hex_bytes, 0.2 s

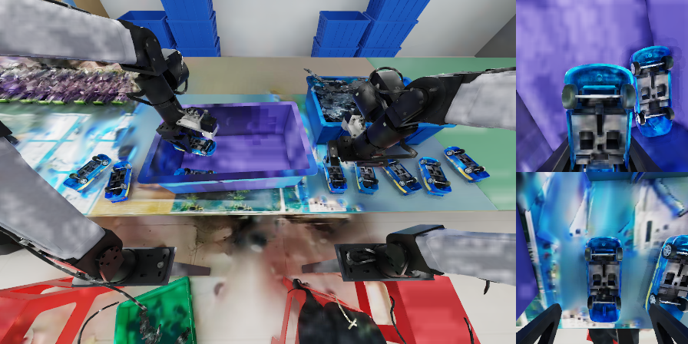R 252 366 273, 0 97 25, 100 0 -1, 92. L -198 359 337, 18 98 -8, -27 -2 -96, 50. Camera 458, 1 84 55, 100 -1 0

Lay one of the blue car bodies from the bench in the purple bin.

7DB7ED8C880083A8010007CC8158C28157E27E79B7
